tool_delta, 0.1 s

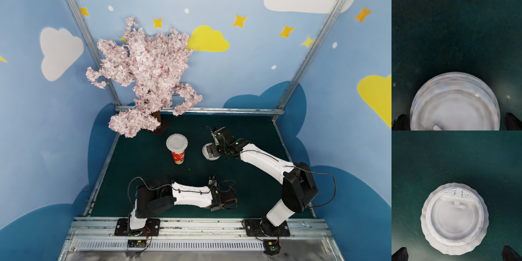R 134 749 483, -21 82 53, 94 1 35, 91. L 101 872 254, 5 93 37, 99 0 -13, 90. Camera 895, 2 78 63, 100 -3 0

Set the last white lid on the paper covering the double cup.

R501500497500500500501 L500500500500500500501
